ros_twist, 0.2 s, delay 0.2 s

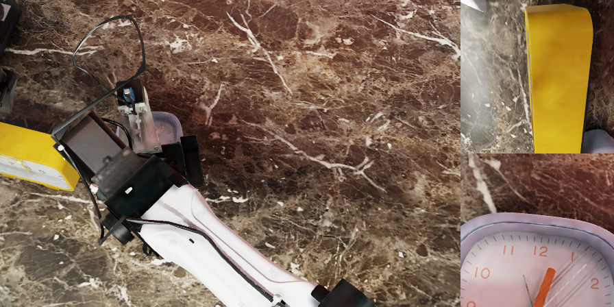R 317 152 27, 49 19 -85, 39 -92 2, 95. L 260 309 158, -1 0 -100, 100 0 -1, 71. Camera 124 -13 754, 30 8 -95, 25 -97 0

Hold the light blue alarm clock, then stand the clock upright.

right_twist: {linear: {x: 0.000, y: -0.005, z: -0.002}, angular: {x: -0.02, y: -0.01, z: -0.02}}
right_gripper: {position: 0.093}
left_twist: {linear: {x: 0.000, y: 0.000, z: 0.000}, angular: {x: 0.00, y: 0.00, z: 0.00}}
left_gripper: {position: 0.072}
